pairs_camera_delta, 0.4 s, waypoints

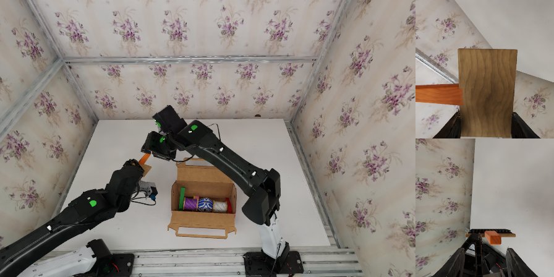R -203 46 731, -72 28 64, 70 37 62, 48. L -277 104 748, -16 -42 89, -63 74 24, 53. Camera 885, 1 -65 -76

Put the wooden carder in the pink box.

R: position x=-18 y=+9 z=+24 rotation rx=-0.1 ry=+1.2 rz=+0.5 grip=-1 | L: position x=+0 y=+1 z=+0 grip=-40
